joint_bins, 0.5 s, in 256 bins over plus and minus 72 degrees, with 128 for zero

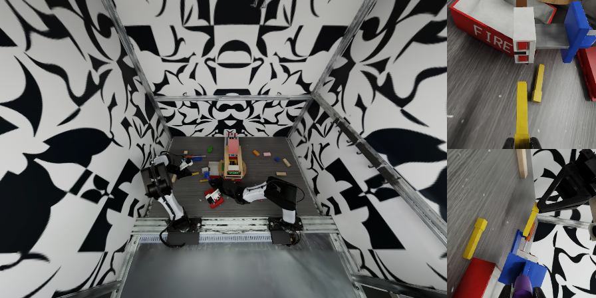R joints 67 113 50 43 8 -90, 232 156 107, 51 80 -33, 13 30 94, 14. L joints 23 108 71 -66 44 92, 307 306 90, 10 -72 -69, -90 -35 24, 10. Camera -116 79 904, 62 -1 -78, -1 -100 1

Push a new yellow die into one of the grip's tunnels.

128 128 128 128 128 128 0 128 128 128 128 128 128 0
